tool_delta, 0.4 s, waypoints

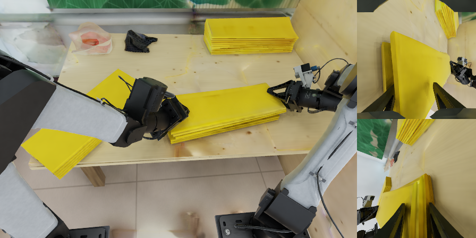R 340 517 510, -69 44 57, 62 77 15, 45. L 20 509 393, 53 62 57, 66 -73 19, 73. Camera 569, 4 80 61, 100 -5 0

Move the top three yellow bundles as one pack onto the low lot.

R503495499502501500513 L521485472498504494499
